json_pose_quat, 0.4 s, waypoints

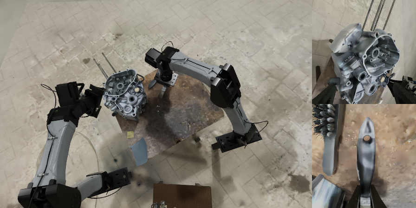R 371 -82 78, 3 2 -100, -65 -76 -4, 16. L 354 234 178, 47 -37 -80, 54 -60 59, 89. Camera 1 31 865, 34 -4 -94, -30 -95 -7
{"right": {"position": [0.371, -0.082, 0.078], "rotation": [0.016, -0.937, 0.349, -0.011], "gripper": 0.016}, "left": {"position": [0.354, 0.234, 0.178], "rotation": [0.274, 0.879, 0.357, 0.158], "gripper": 0.089}}

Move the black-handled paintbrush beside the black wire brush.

{"right": {"position": [0.401, -0.085, 0.055], "rotation": [0.001, -0.891, 0.453, 0.000], "gripper": 0.001}, "left": {"position": [0.411, 0.249, 0.190], "rotation": [0.350, 0.827, 0.398, 0.187], "gripper": 0.090}}
